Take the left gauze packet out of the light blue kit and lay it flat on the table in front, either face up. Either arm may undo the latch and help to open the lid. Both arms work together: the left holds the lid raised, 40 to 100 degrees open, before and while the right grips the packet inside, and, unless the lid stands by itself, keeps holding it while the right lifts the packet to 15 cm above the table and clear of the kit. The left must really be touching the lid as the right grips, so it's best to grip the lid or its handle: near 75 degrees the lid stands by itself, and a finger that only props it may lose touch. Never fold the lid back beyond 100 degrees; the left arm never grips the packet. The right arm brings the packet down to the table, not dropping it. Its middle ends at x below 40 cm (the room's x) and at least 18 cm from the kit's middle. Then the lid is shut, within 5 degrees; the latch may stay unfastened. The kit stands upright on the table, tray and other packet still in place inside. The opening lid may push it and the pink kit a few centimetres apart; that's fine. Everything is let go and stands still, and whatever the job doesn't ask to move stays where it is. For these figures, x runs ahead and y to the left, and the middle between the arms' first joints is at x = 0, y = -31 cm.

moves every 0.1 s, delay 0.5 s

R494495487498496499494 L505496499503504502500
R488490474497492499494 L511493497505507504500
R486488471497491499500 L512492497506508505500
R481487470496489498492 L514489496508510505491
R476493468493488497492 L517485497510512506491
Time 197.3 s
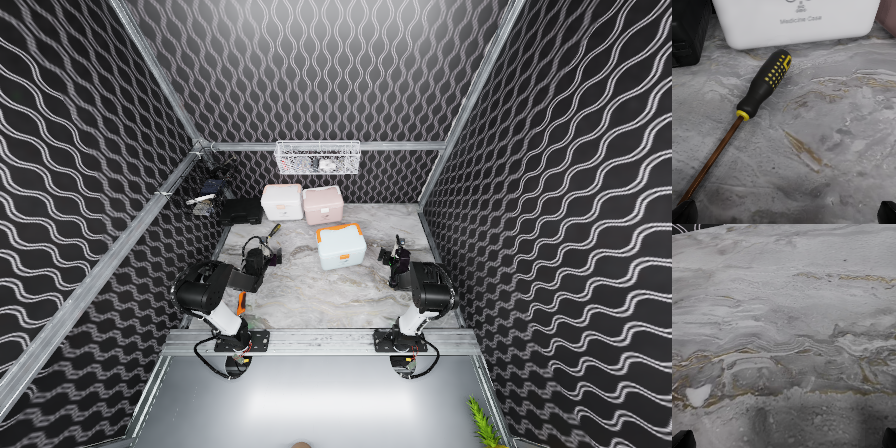C550 R570706383508546589598512485096 L418704385502542591600506495096

R472497462490487497495 L519484497511514506494
R477501469491489497500 L516485498509511505500
R475504470490490497491 L516485498509511505494
R472508468488490497491 L517486497510512506494
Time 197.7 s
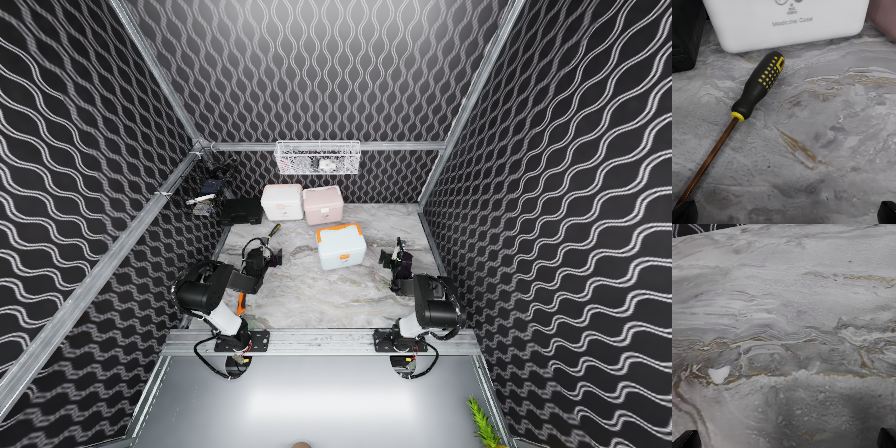C550 R567700376503545589599511491087 L419703384505540591599510490093

R467503464488489497495 L520485495511514507500
R478503472491493497500 L516487496509511505500
R480504474490496496493 L517487496509511505494
R476502476489497496493 L517486496510512506494
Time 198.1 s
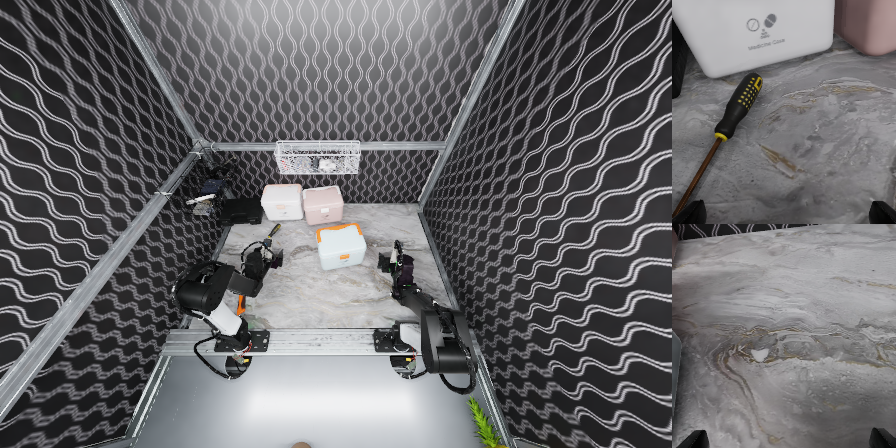C550 R560695368495547588600509500079 L423700383513534593597516481085

R469493475491496496500 L519486495511514506500
R481487485495499497500 L516489496509511505500
R482488487496502497500 L516488495509512505494
R479491487494502497500 L518487494510512506494
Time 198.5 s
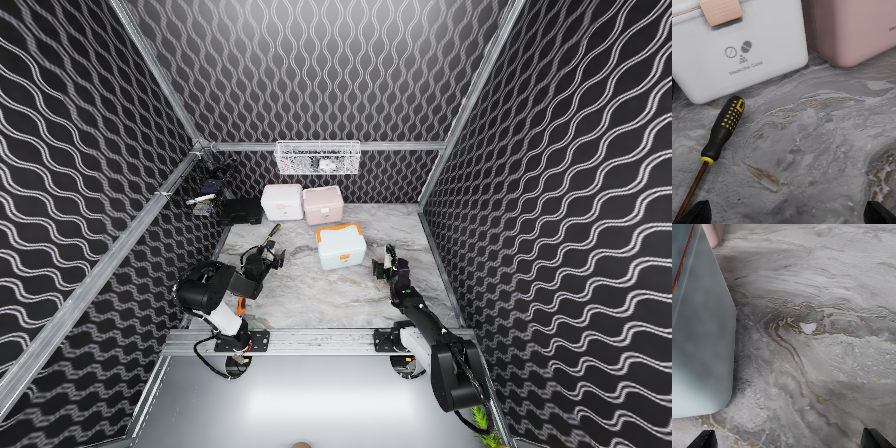C550 R549694360485553584599508513071 L428697382521528594593523473080

R469487485495501497500 L519486493511514506500
R480487491497503498500 L516489494509511505500
R482487494497505497500 L516489494509512505495
R479488495496506496500 L517488493510512506495
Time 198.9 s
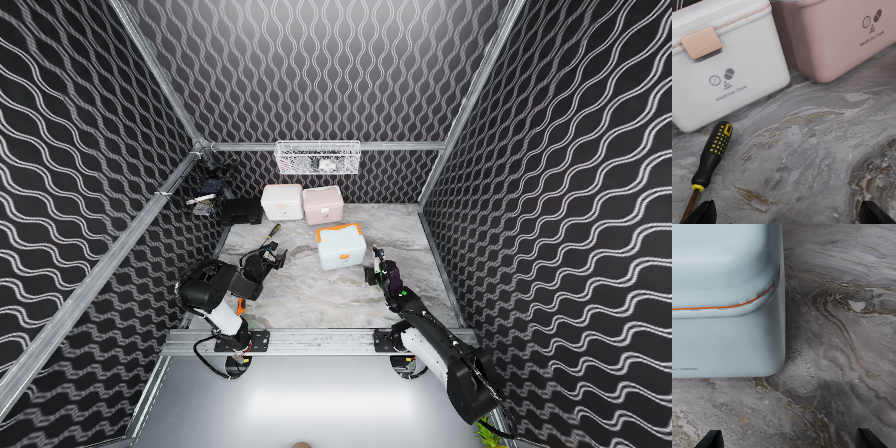C550 R539692354480559579598506520068 L432695381529522593589530465075

R469484494496504496500 L519488492510514506500
R478485496498504498500 L516491493508511505500
R481486499499507498500 L519489492510514506494
R478487500498508497500 L522487491513516508494
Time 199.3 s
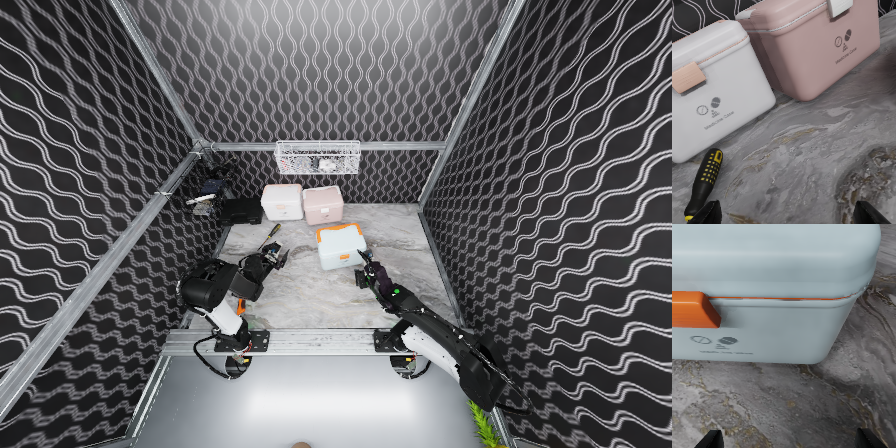C550 R528689349478563575597504525068 L436691380537517591583537459070

R481488501499506497500 L526484490515520509495
R492490501500505499500 L528481489517521510500
R506493502501506499500 L529479490519522510500
R507494502501505499500 L529479490519522510500
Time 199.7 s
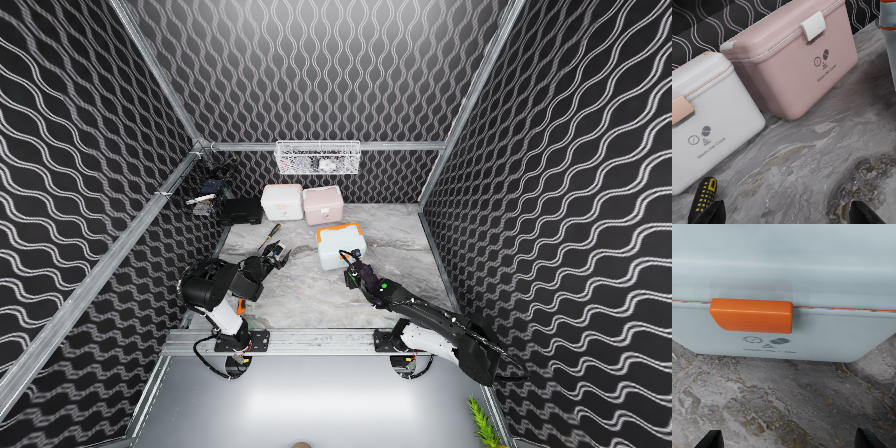C550 R517687347479567571597502526068 L440689379546512588577544454065

R506493503502504499500 L529481489519522510500
R505492503502503500500 L528482488519522510500
R504492503502503500500 L528484487518522510500
R504492503502503500500 L527486487518523510500
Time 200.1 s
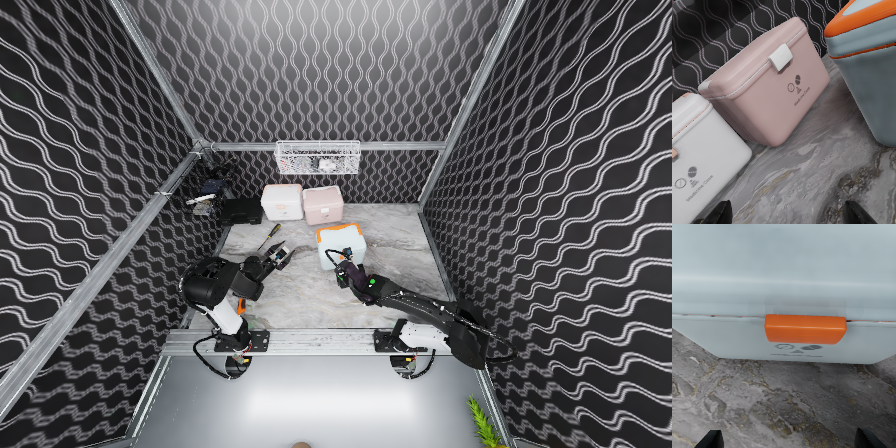C550 R511686347481569570597501525068 L446686376558507581565555448061

R503492502502503500500 L527488486517523510500
R503492502502503500500 L526491486516522510500
R504492503502503500500 L525495486515522510500
R504492503502503499500 L523497487514521510500
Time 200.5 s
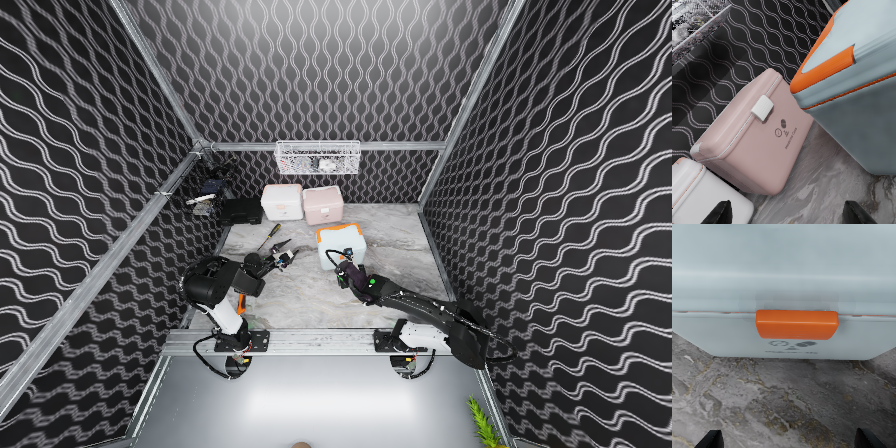C550 R511686347482570570597501524068 L454680374573500569549570447061

R504492503502503499500 L518500489509516508500
R503492503502502499500 L515502490507514507500
R504492503502503500500 L513504491506513506500
R503491503503503500500 L512501493506512506500
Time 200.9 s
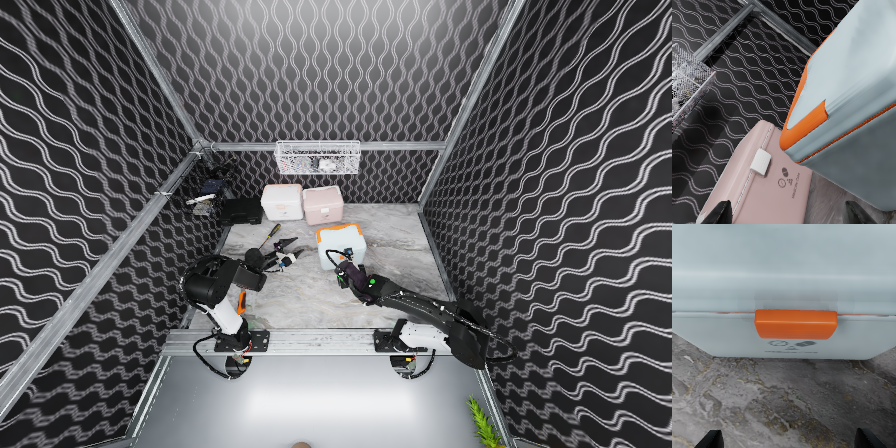C550 R511686347483570570597501524068 L462674371587496550530584455061

R503491503503502500500 L511500494506511505500
R503491504502503500500 L511502493505511505500
R503492504502503500500 L511502493505511505500
R503492503502502500500 L510501494504510505500
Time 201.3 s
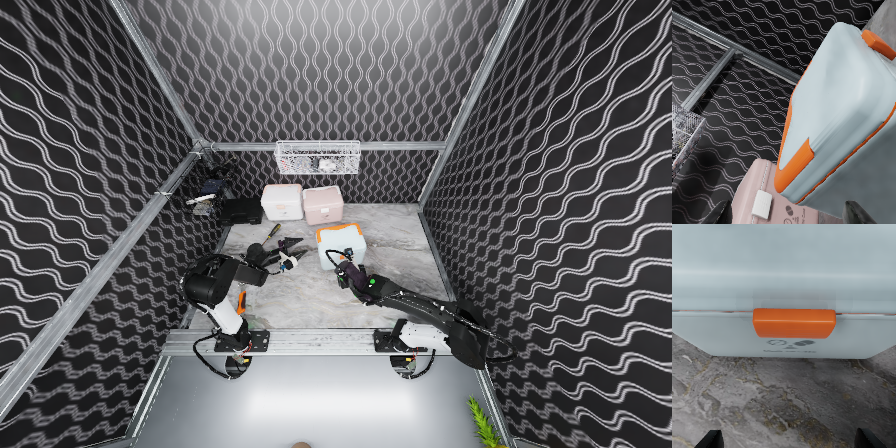C550 R512686347483570569597501523068 L467673368593497536518590461061

R503492503502502500500 L507503495502507504500
R502492503502502500500 L504503496500505503500
R502492502502502500500 L503502496499503502500
R502492502502502500500 L502500497
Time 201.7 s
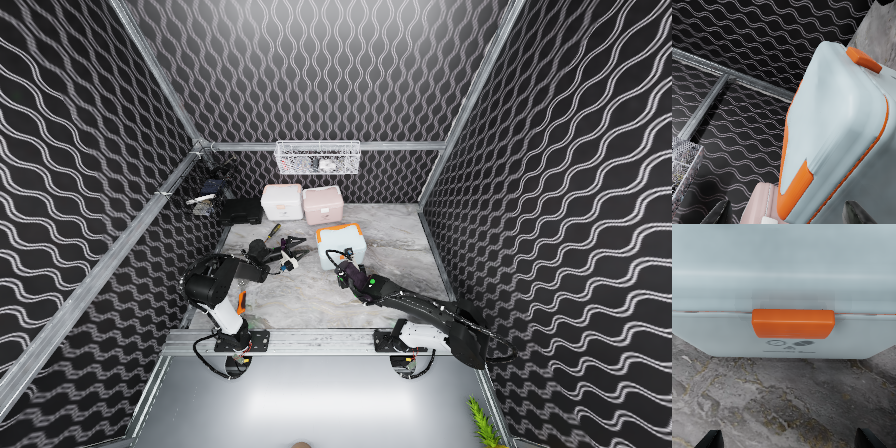C550 R512686347483570570597500523068 L470671367596498527511594468061

R502492503502502500500 L502498498
R503492503502502500500 L502497498
R503492503502502500500 L501497498
R502492503502502500500 L501496498
